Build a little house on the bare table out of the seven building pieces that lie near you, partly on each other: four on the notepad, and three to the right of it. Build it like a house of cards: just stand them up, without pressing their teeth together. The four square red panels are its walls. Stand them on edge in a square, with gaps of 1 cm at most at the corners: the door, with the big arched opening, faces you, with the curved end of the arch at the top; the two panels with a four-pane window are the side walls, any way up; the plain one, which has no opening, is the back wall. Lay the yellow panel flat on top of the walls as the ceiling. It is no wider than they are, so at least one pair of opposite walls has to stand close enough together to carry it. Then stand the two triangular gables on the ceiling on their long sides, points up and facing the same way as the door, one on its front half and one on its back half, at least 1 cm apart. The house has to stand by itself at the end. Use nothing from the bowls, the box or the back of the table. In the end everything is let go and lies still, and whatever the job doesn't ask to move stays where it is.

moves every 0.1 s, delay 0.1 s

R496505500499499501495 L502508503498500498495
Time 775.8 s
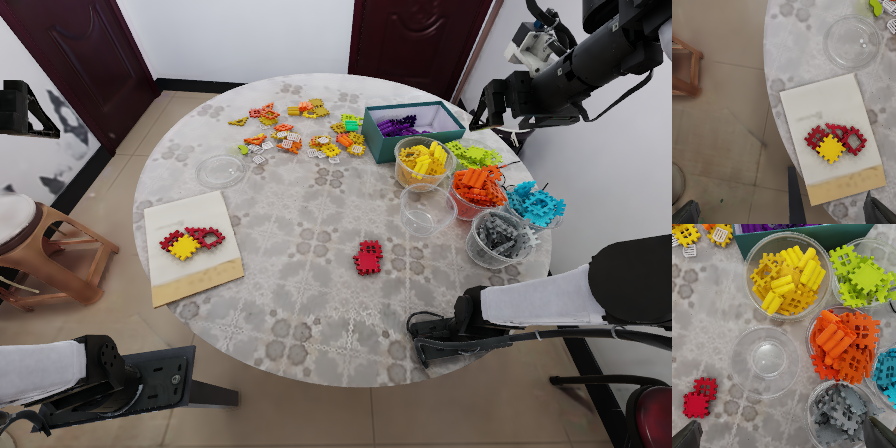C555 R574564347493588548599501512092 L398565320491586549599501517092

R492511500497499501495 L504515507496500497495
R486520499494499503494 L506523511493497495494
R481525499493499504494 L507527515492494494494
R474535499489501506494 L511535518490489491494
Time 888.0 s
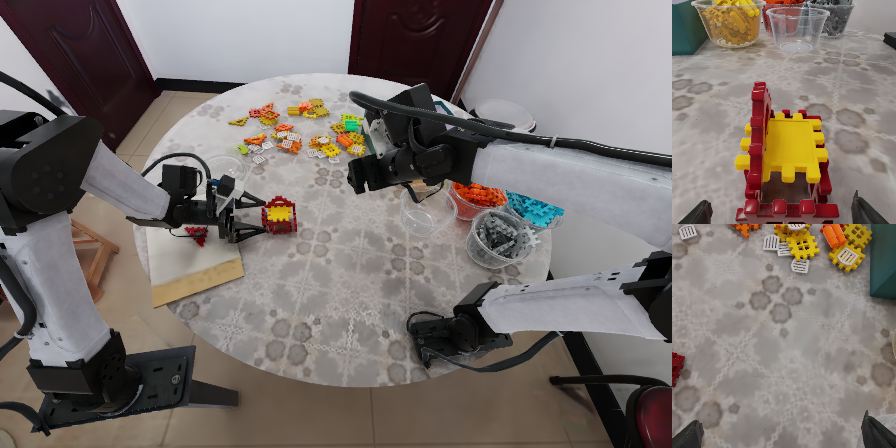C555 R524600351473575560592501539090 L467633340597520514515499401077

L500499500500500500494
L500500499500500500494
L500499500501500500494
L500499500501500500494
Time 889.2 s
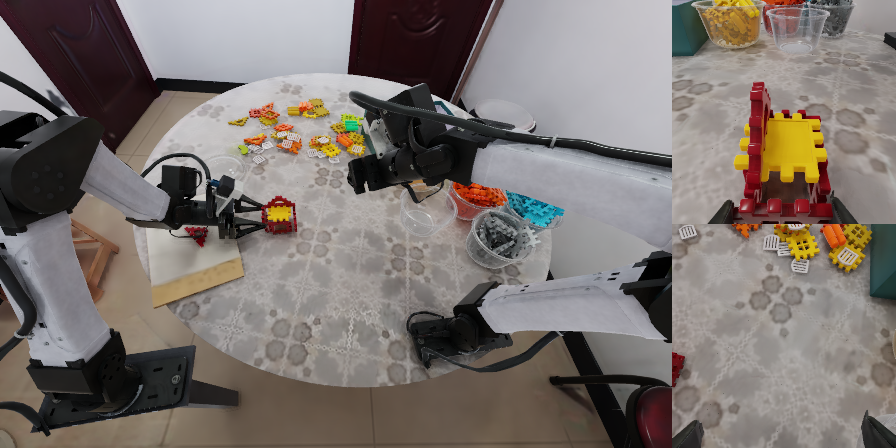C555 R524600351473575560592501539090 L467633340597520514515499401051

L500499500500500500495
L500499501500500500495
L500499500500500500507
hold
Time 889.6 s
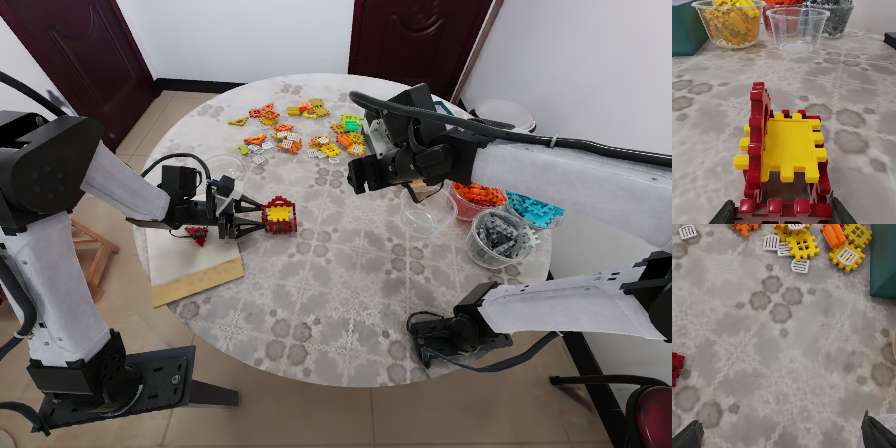C555 R524600351473575560592501539090 L467633340597520514515499401051

L501491506502500501500
L502483511505501502500
L503482512506501505500
L504484512508501507500
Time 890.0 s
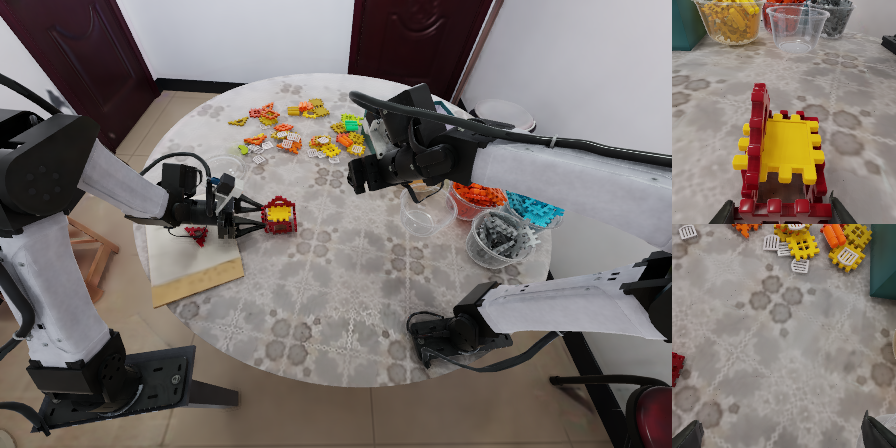C555 R524600351473575560592501539090 L467632340597522513515494401051

L504488509509502507500
L504491509509502506500
L503496507508501505500
L502498505507501503500
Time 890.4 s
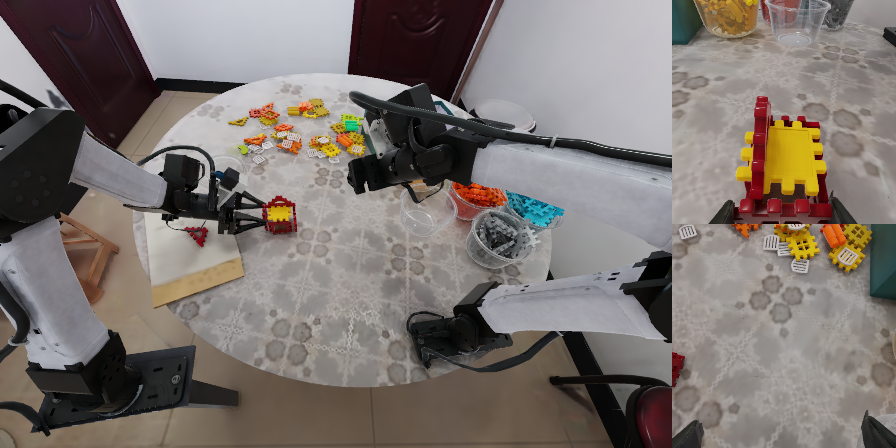C555 R524600351473575560592501539090 L468631340595528512514495401051

L502500503505501502500
L501501501503501502500
L502503499
L502504498501501501500
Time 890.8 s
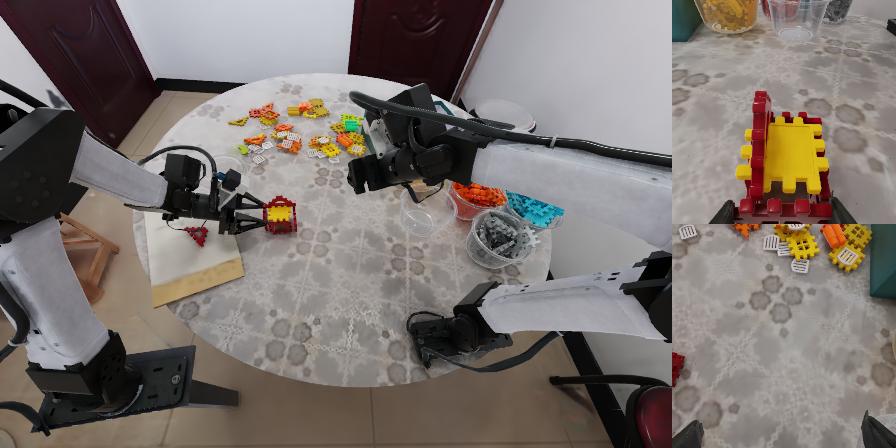C555 R524600351473575560592501539090 L468632340595530512514497401051

L502504498
L502504498
L502504498
L501504498
L501504498
L501504498
L501504498
L501503499
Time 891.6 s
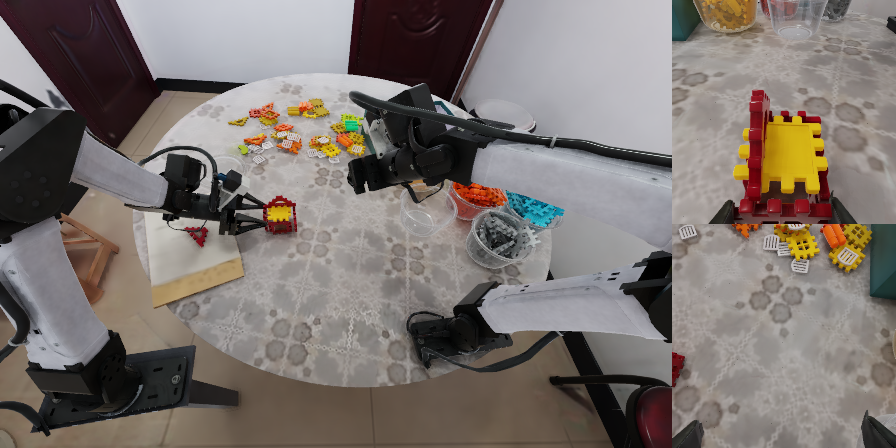C555 R524600351473575560592501539090 L468632340595530512514498401051

L501503499
L500503499
L500503499
hold
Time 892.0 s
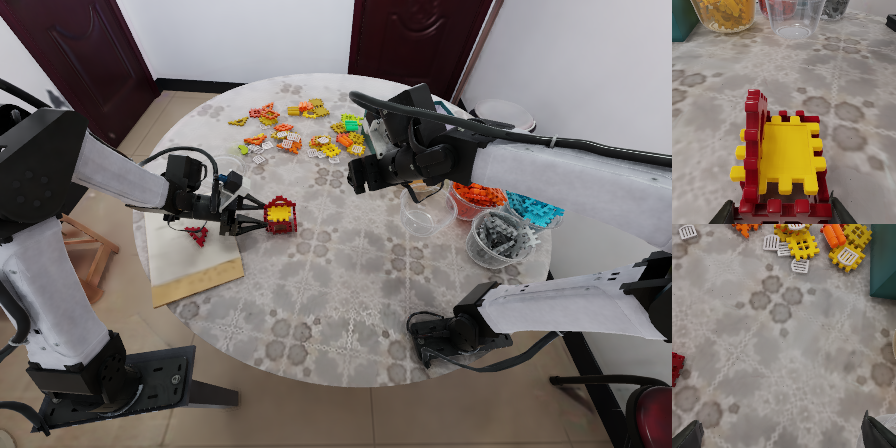C555 R524600351473575560592501539090 L468633340595530512513498401051

hold
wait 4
L500501500
hold
hold
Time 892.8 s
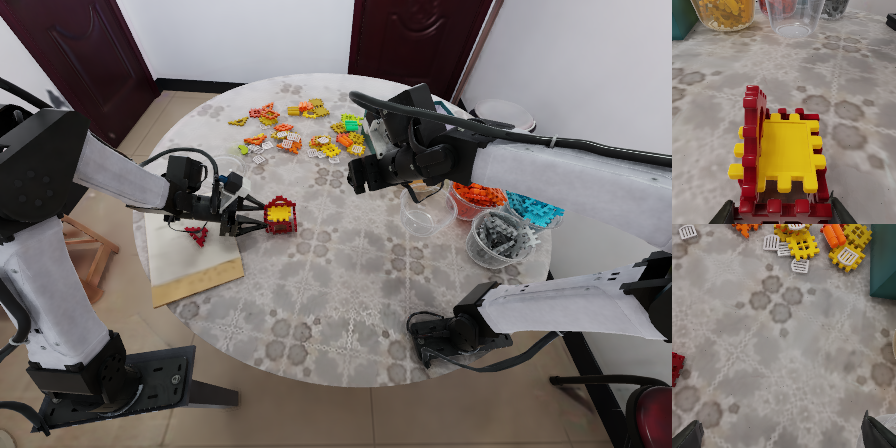C555 R524600351473575560592501539090 L468633340595530512513498401051

hold
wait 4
L500500500499500500540
L500500500500500500540
L500500500500500500522
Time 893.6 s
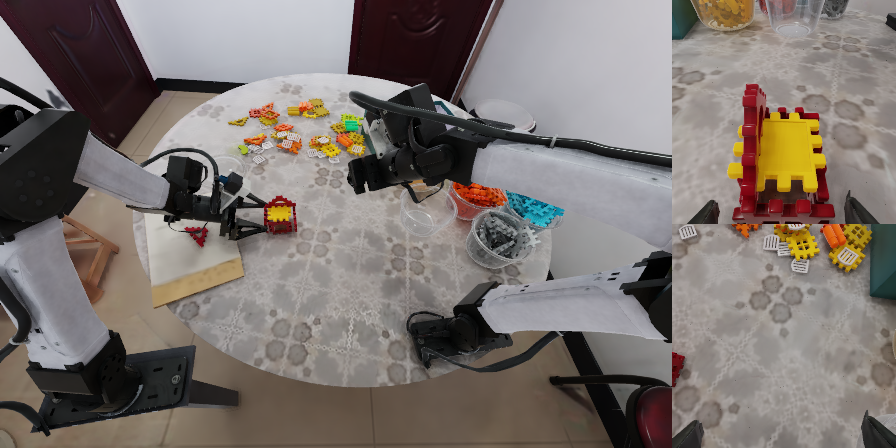C555 R524600351473575560592501539090 L468633340595530512513498401090

hold
hold
hold
hold
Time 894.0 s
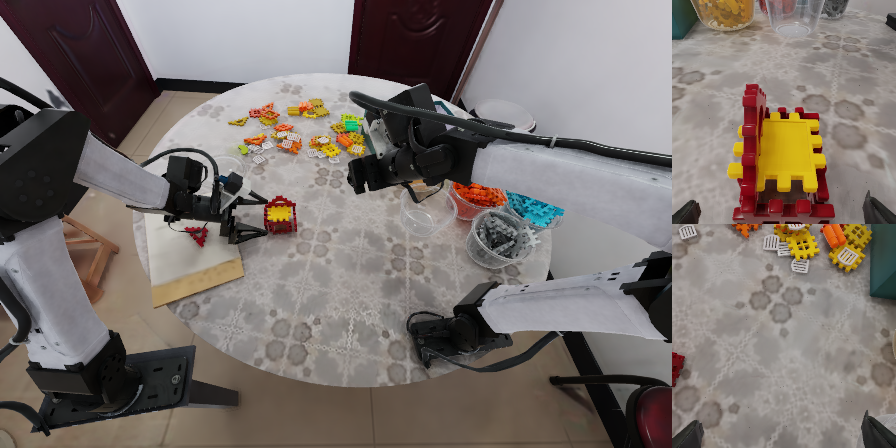C555 R524600351473575560592501539090 L468633340594530512513498401092

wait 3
L500491502503500500500
L500481504506500500500
L500473505509500499500
L501465506511500499500
L501459506513500499500
L500457505514500499500
L492464506510499500500
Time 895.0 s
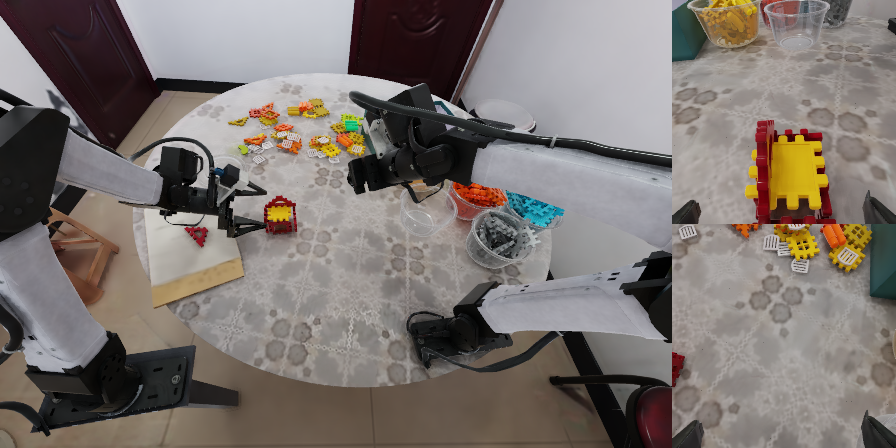C555 R524600351473575560592501539090 L468625342595529515513506401092

L485472506506497501500
L481477509503496503500
L477474513504495505500
L475475516500493510500
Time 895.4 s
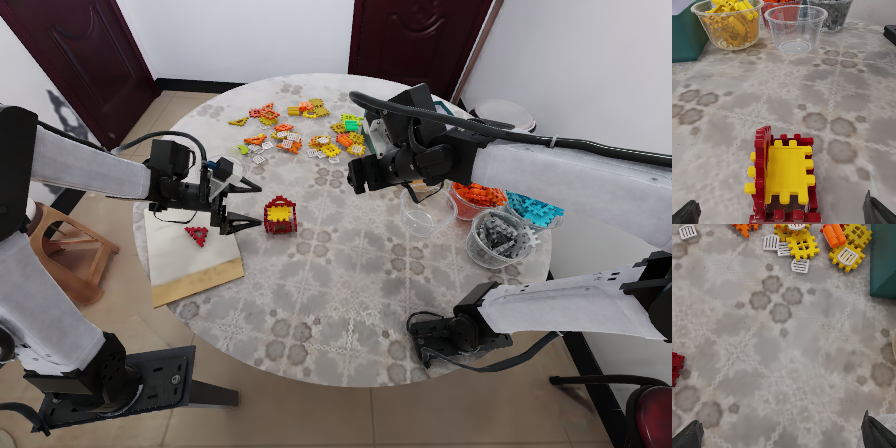C555 R524600351473575560592501539090 L465622340594531514515501401092

L472479517497491515500
L470488516492489522500
L468495514488488528500
L469505509484489532500
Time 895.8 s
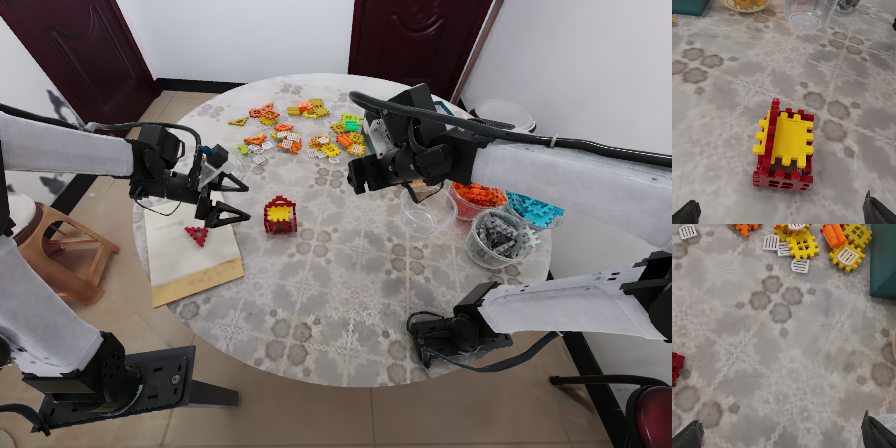C555 R524600351473575560592501539090 L458620339587548513523485404092

L471513504481489535500
L467514501480488537500
L464514498479487538500
L459510497481487540500
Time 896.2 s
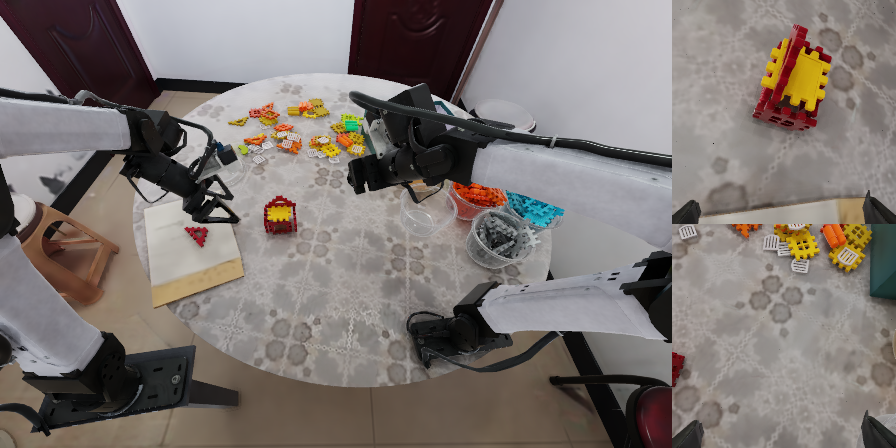C555 R524600351473575560592501539090 L450623336564577503539471413092

L456505496483487541500
L454501496486487544500
L452498497488488545500
L454498500491489544500
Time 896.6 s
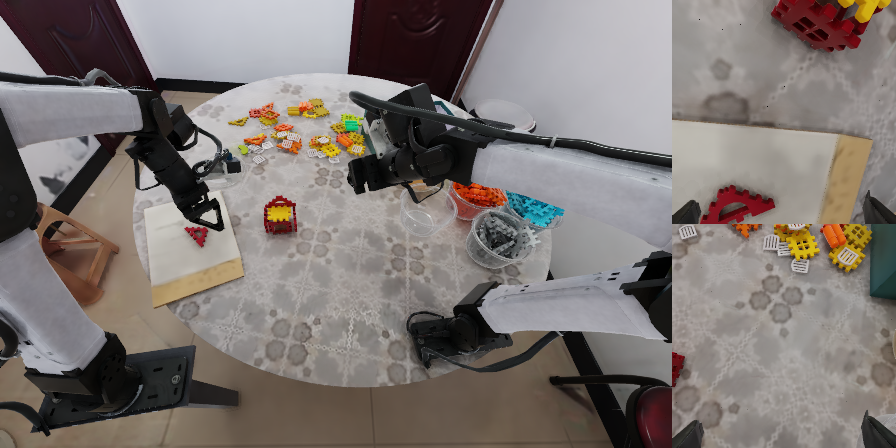C555 R524600351473575560592501539090 L439625330529594486559470425092

L456499503495491542500
L463509502497493535500
L469518500499495529500
L479514504501496520500
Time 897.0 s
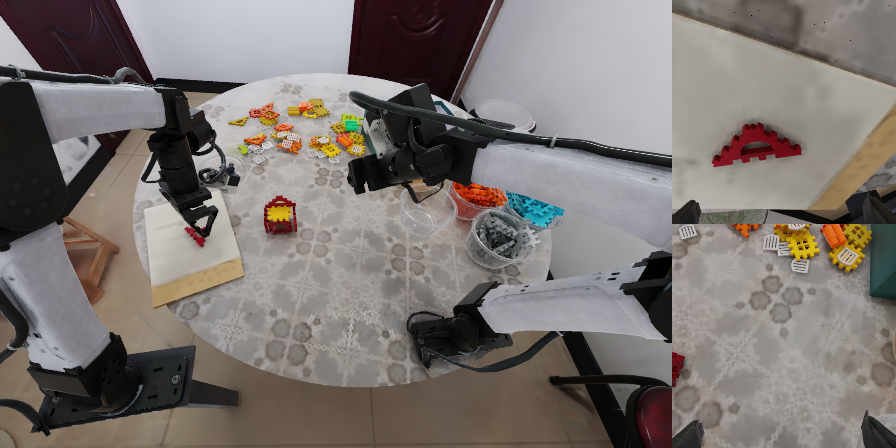C555 R524600351473575560592501539090 L428628327492597475572488431092

L486508505502497513500
L491501506503498507500
L493499504503498505500
L495498503502499504500
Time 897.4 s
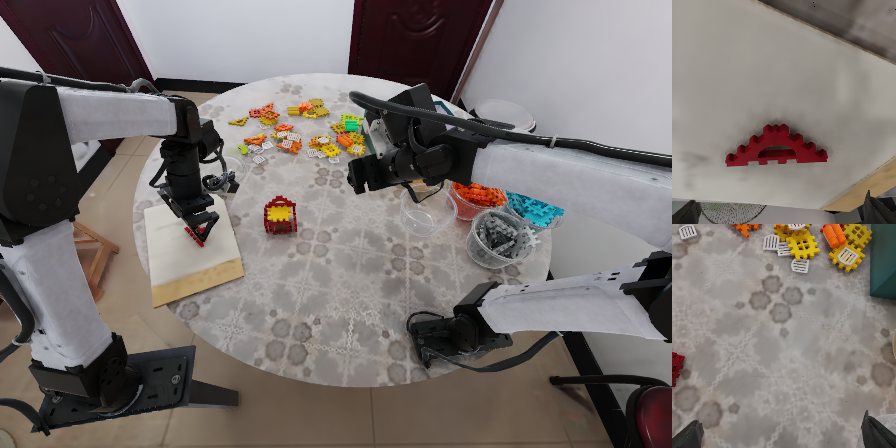C555 R524600351473575560592501539090 L426630328484596476573495432092

L495498502501499503500
L496498502501499503500
L496499503502499502500
L497499503
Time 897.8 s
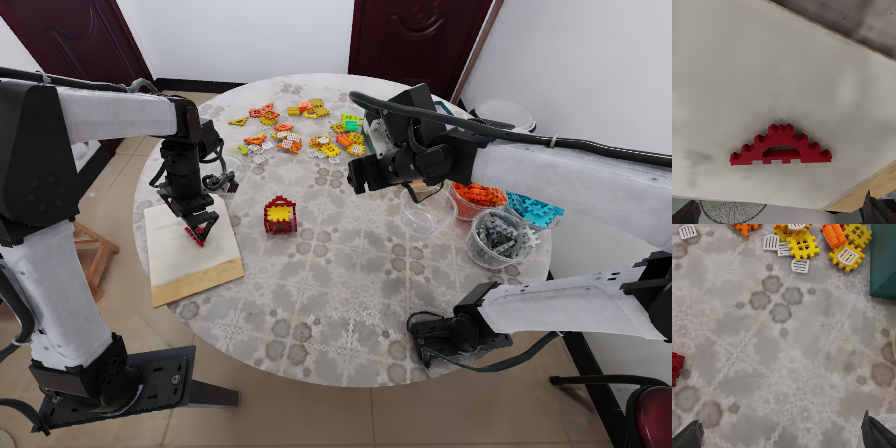C555 R524600351473575560592501539090 L425630328483596476574496432092

L498498501
L498498501
L499499501
hold
